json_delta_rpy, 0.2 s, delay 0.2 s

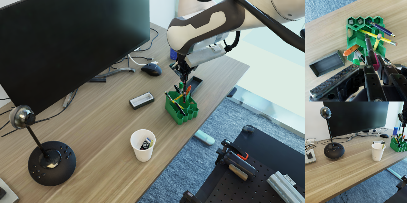R 603 -151 202, 0 0 -100, 33 95 0, 13. Camera 232 436 842, 44 -49 -75, -74 -67 0

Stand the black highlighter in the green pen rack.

{"arm": {"position": {"x": 1.3, "y": 0.4, "z": -12.7}, "grip": 0.00}}
